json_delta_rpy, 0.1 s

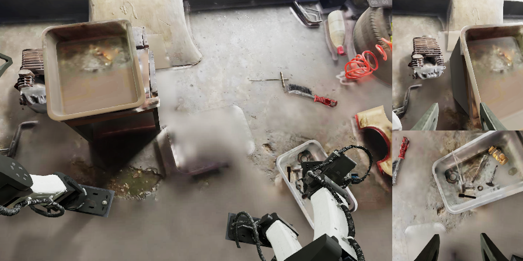R 210 -440 272, 33 -37 -87, -93 -26 -25, 50. L 280 488 491, 63 -6 -78, 19 -96 23, 51. Camera 21 0 1057, 31 -4 -95, 18 -98 10

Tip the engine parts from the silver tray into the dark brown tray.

{"right": {"position": {"x": -5.0, "y": -1.6, "z": -10.5}, "rotation": {"roll": 0.6, "pitch": -0.5, "yaw": -4.1}}, "left": {"position": {"x": 0.7, "y": -2.9, "z": -2.8}, "rotation": {"roll": -0.9, "pitch": 1.0, "yaw": 0.4}}}
